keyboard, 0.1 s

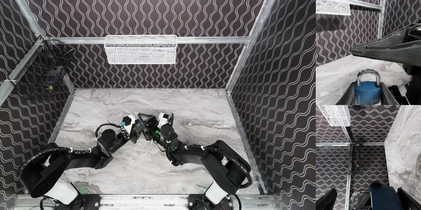R -83 687 451, -71 4 70, 1 100 -4, 92. L -87 701 446, 70 3 72, 72 -1 -70, 37. Camera 892, 0 78 63, 100 0 0

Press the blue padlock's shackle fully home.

R> d6 f1 s6 L> x37
